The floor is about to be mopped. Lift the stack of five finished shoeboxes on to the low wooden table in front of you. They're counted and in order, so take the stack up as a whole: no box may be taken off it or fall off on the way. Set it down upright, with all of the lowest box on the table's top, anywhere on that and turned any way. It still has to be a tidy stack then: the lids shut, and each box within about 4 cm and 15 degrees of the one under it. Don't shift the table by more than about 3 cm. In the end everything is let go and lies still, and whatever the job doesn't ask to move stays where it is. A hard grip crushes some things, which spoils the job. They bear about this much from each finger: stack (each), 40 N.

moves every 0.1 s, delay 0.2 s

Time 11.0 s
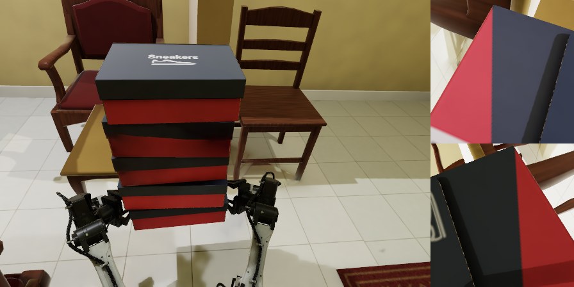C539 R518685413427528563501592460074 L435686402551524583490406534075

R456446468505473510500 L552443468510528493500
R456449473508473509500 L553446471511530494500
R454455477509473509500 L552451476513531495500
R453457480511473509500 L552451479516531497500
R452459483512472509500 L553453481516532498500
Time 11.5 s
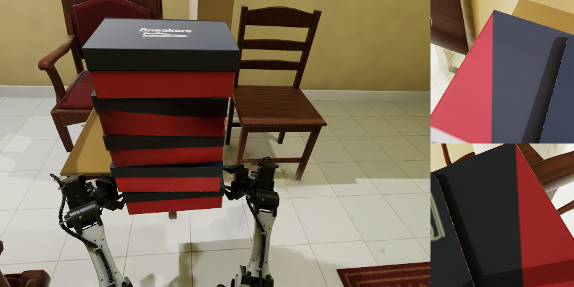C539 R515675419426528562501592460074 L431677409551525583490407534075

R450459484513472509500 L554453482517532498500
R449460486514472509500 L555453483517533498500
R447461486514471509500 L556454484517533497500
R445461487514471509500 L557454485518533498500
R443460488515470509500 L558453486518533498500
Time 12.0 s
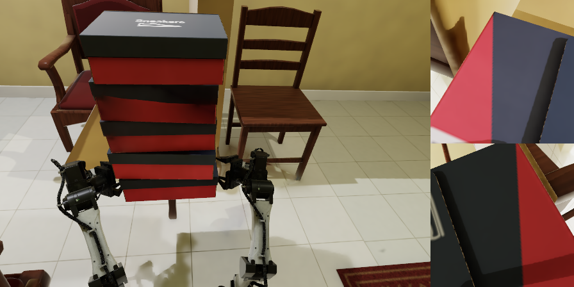C539 R510674430425527561500591459074 L426677422551526582490407536075

R441462489515470509500 L560454487518532498500
R440463490515470509500 L563453488518533498500
R439466489514470509500 L566455487518533498500
R438466487514469509500 L569454485518534498500
R440466480514469508500 L573453477517535498500
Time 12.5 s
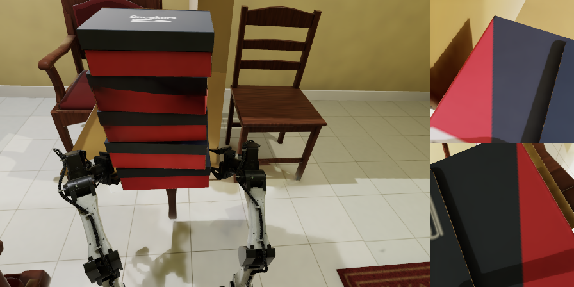C539 R504675442424527559500591459074 L420679436550526583490407536075

R442465473514469509500 L576451471518536498500
R446463465514470509500 L580449462518536498500
R448463459514471508500 L582449455518536498500
R448462458514471508500 L583448454518536498500
R449462458514471508500 L583448453518536497500
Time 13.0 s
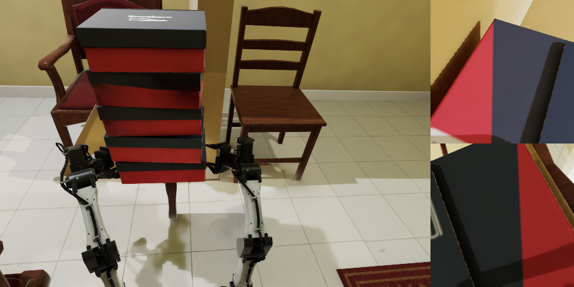C539 R501677449423527558501591458074 L418681443549527583490408537075

R449463458514471508500 L583447453518537497500
R449463458514471508500 L583448453518537497500
R449464459514471508500 L583449453518537498500
R449464459514471508500 L583449453518537497500
R449462459515471508500 L584447452518536498500
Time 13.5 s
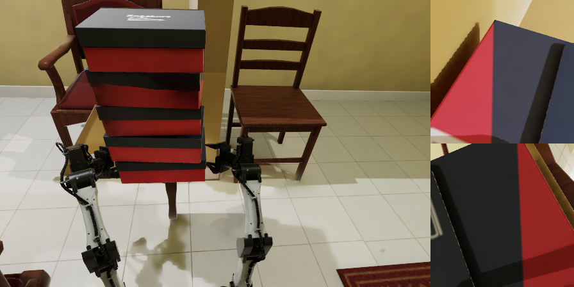C539 R501676449423526558501591459074 L417680443548527583490407536075

R448460460516471508500 L584445452519536498500
R445462466516471508500 L583447458519536499500
R441463471516471509500 L581448465519536499500
R437467478516471509500 L580452473519537499500
R434470481516470509500 L580457480518538499500
R432473482515470508500 L581461483517538498500
R430473482515469508500 L583461484517538498500
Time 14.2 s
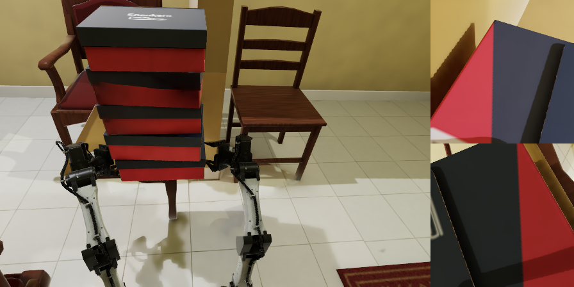C539 R500677454423525559500592461074 L416680447547526584490407534075

R430472477515469508500 L585460480517538498500
R430470472516469509500 L587458478518539498500
R431477467512469509500 L588463475516539496500
R431486466508469508500 L588471475512538495500
R437494468505472506500 L583477474509534495500
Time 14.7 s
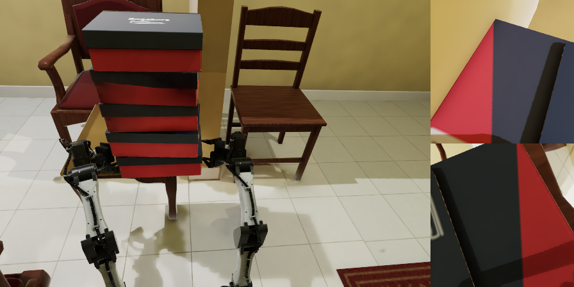C539 R497682463424526559501592460074 L413685456546527584490407535075

R444499470502476505500 L577483474505531495500
R460501481501484502500 L556489482502521496500
R475503492499492499500 L535495489498512497500
R490499497500498498500 L517498494498505498500
R506497504501504497500 L500501499498499500500
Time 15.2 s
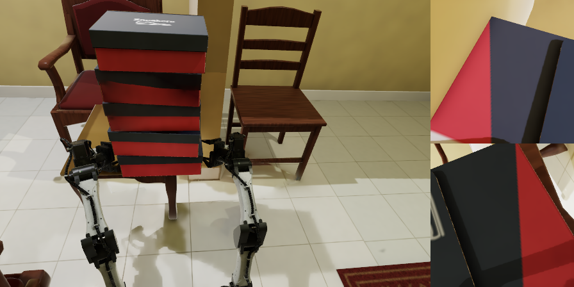C539 R497685466425527560499591459074 L413685457547526585492406533075

R512495503504502498500 L495498496500501500500
R517492503506501498500 L490496493501503500500
R520487499510502498500 L488491489505505501500
R522482496515504498500 L486485486509504503500
R517478485520504499492 L492481479514505505491
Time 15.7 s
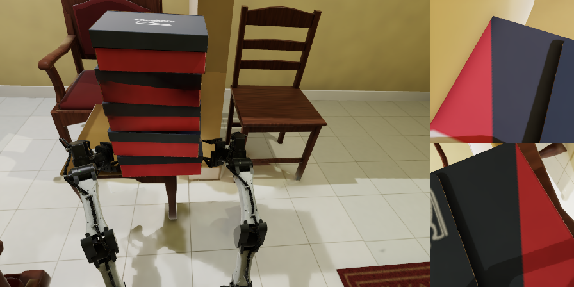C539 R500684466426527561499591459074 L411685456549525584491406533075

R513470476526505499492 L499479474518506507491
R509470471528505499491 L506477468520506508490
R507471471529506499495 L509473463521505509495
R504479478524506499494 L510478468518504507494
R501486485519506499500 L512482474515503506500
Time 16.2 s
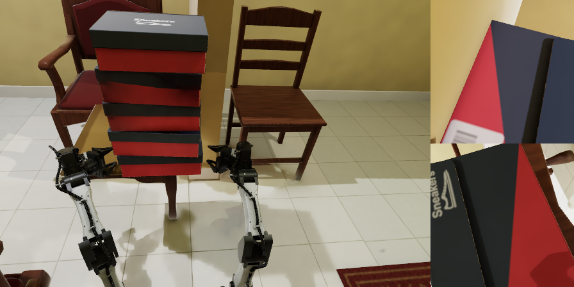C539 R504684456427516566497597474062 L406686449552515584492403522062

R499491494514506498500 L512486482511502505500
R496496497510505498500 L511489486508501504500
R497494500508504498500 L508487489506500503500
R500491502507505498500 L506486490505499503500
R502488502507505498500 L506484491505499504500
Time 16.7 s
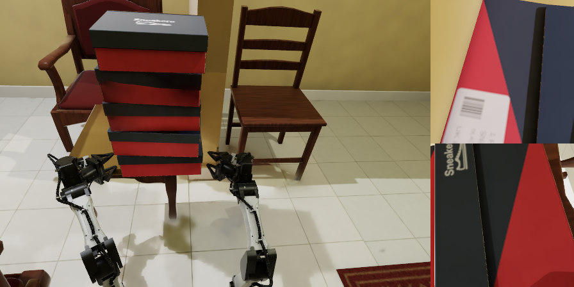C539 R503685450428509568497599483059 L409687444555509583493401515059

R502488502507505499500 L506485491505499504500
R502489502507504499500 L506485491505499503500
R501489501507504499500 L506485491505499503500
R501491501505503499500 L505487492504499503500
R501494501504503499500 L503492496502499502500
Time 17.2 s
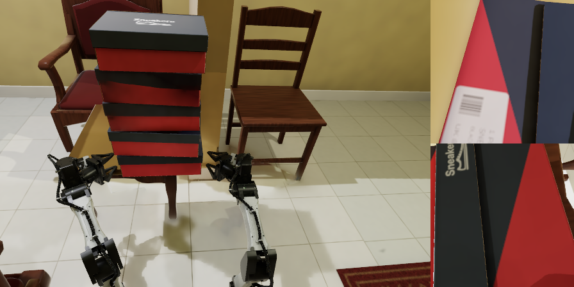C539 R504684451429507570497599486059 L409685443555507583494401512059

R502498502 L500498500
R501499501 L498501502
L498501502
L498501502
L498501502
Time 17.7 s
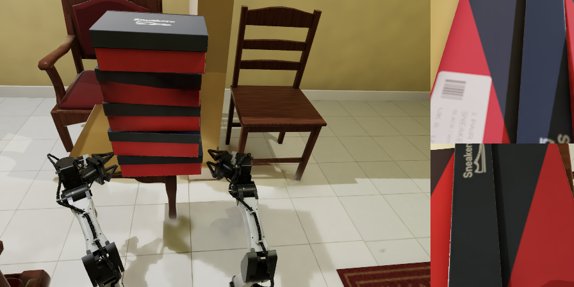C539 R504682451431505572498600491059 L410683442554506584496401510059

L498501502
L498501502
L498501502
L499501502
L499502502
L499503502
L499503502
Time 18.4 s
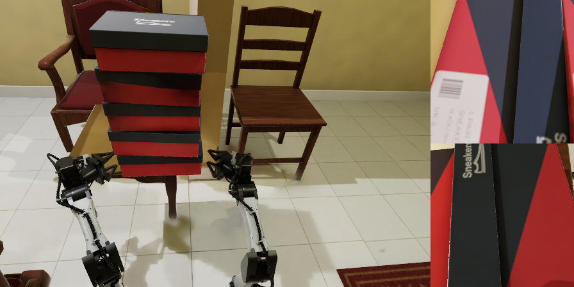C539 R504682451431505572498600490059 L410682441554506584496401510059

L499503502
L499502501
hold
hold
hold
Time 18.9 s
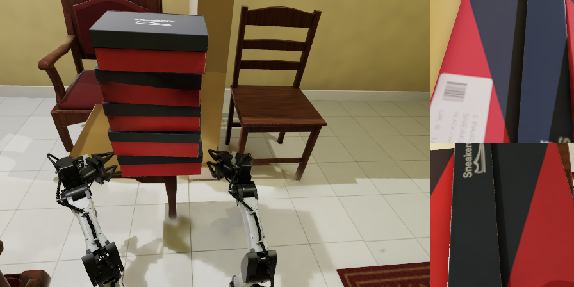C539 R504682451431505572498600490059 L410683442554507584496401511059

R496502501499502500500 L505500504
R493503502498504500500 L511499508
R487504501497504500500 L514499509
R485504500497504500500 L516499508500501500500
R483504495497499501500 L520496501501505500500
R481504490497493501500 L524494495501509499500
R470506481496484501500 L532493489502515499500
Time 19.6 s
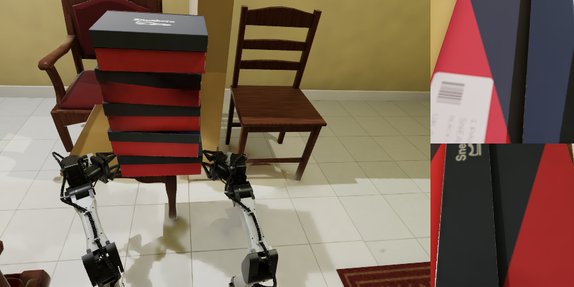C539 R499682450432506574498600490059 L414683444554508584497401511059

R459507472496477501500 L543493484502520498500
R457507475496477501500 L537494488501519498500
R455508478497477501500 L532495491501517498500
R447507486497477501500 L522496496501517498500
R439506494498477500500 L512497499501517498500
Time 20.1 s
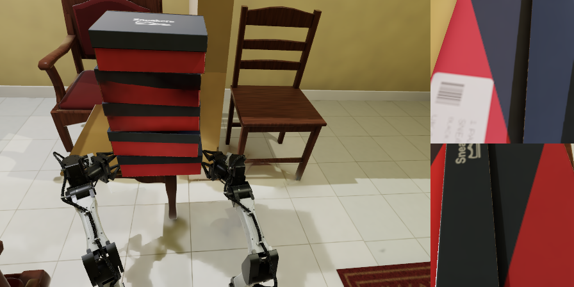C539 R498682450433506574496599489059 L414684445554508584496401511059

R425507500498476500500 L503498502500517497500
R418508504498477500500 L501498501500518497500
R414510504497478500500 L499497502500517498500
R412511504497478500500 L500495503501518498500
R411513502497478499500 L502493504502518499500
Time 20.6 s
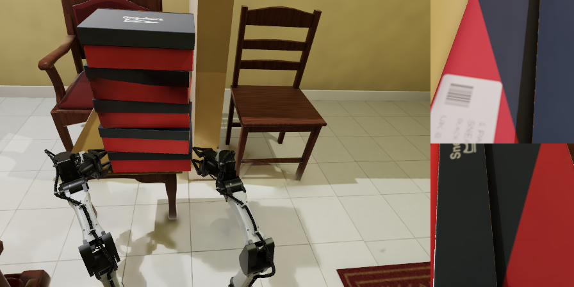C539 R482683458428506569496599487058 L398685452549509587494401514059

R411515499497478499500 L504492504503518499500
R419517493496478498500 L513490501504519499500
R425518488496478497500 L520489499504519499500
R436519482495479497500 L531489496504521499500
R443519478495479497500 L538489494504521499500
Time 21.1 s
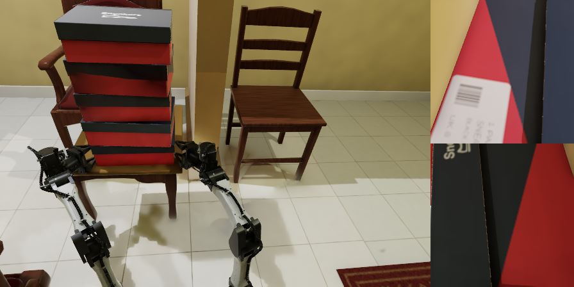C539 R467683466426506566496599486058 L383686458544510589493401514058

R450519475496480497500 L544489492504522500500
R451519475496480498500 L546489491504522499500
R452519474496480498500 L546489491504522500500
R452519474496480498500 L546489491504522500500
R452519475496480498500 L546489491505522500500
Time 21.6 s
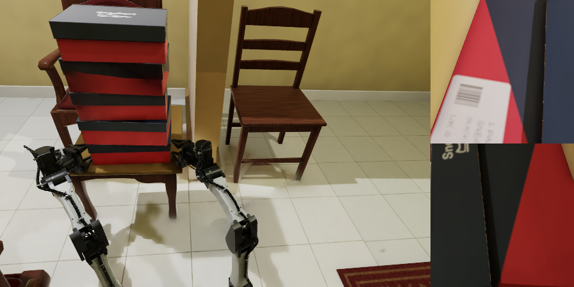C539 R465683467425507566497599486058 L380686459544510589493401515058

R452519475496480498500 L546489491505522499500
R452519474496480498500 L546489491505522499500
R452519474496480498500 L546489491505522499500
R465515484498486498500 L536489492505517500500
R478510493499492498500 L525490493505512501500
R492504499501499498500 L516489492505507502500
R507498506504505498500 L507487492505502503500
R515497505504505498500 L501486487504502502500
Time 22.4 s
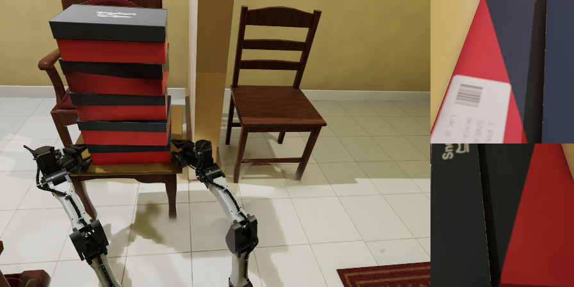C539 R465683467426507567497599486058 L380686459544510589493401514058

R523496502503504499500 L495484483503503501500
R532486495504508502500 L493479475503501502500
R539474488506511506500 L489476467503498502500
R543457474510516513508 L491483458501495501508
R544443463513519520508 L499484448499492500508
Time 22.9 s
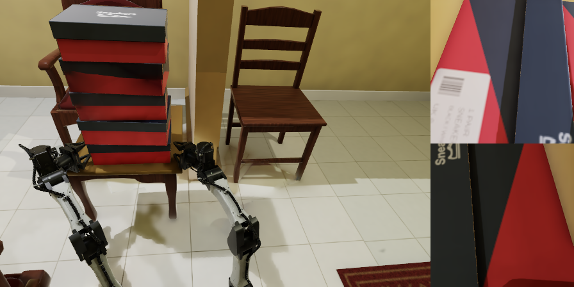C539 R469685464428509569499599486058 L377681454542508591496401510058

R539434456515520526518 L512478439500492501519
R532429452517518531514 L519473435501491503515
R521438459515514530522 L520477445502493503522
R517451470511512527515 L516487456501494501515
R511469485506508519508 L510498473500497499508
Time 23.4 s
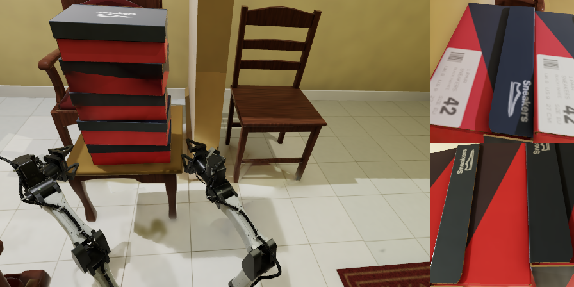C539 R481664444443478579472596507086 L375673434528509596497401510086

R506484493502505512500 L506503483499499498500
R505493500500504507500 L505504490
R504497501500503504500 L506503492
R504498502500502503500 L507502493
R503498502500501503500 L507501493
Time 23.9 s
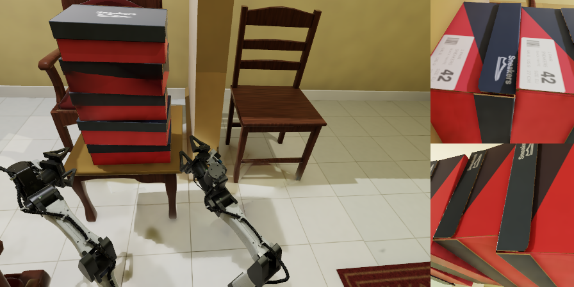C539 R482656439451466580460591514094 L376672428523509597497401510093

R503498502 L507501493
R503498502 L507500494
R502499502 L508497495
R502500502 L506497497
R501500502 L503498499
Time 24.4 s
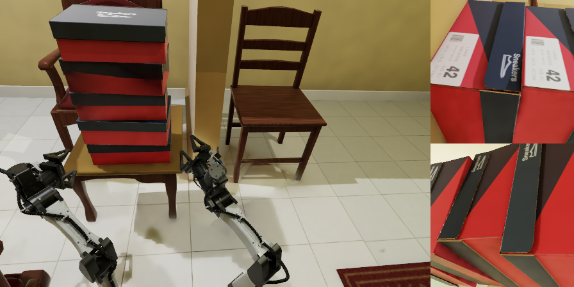C539 R482656439452465580458590514094 L377673427524509597496401510093

hold
L498502501
L498502501
L498502501
L498501501
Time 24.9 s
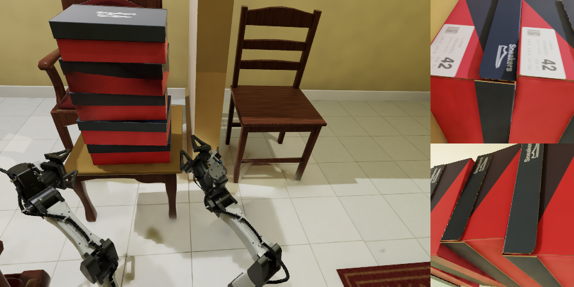C539 R482656439452464580457589514094 L378672426525508596496401510093

hold
hold
hold
hold
hold
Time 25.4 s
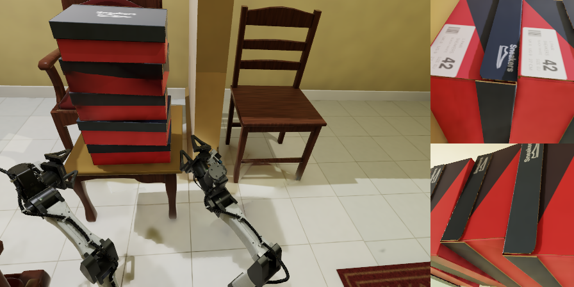C539 R482656439452464580457589514094 L378672426525508596496401510093

hold
hold
hold
hold
hold
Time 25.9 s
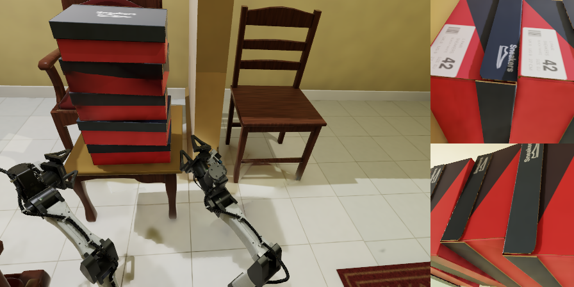C539 R482656439452464580457589514094 L378672426525508596496401510093

done
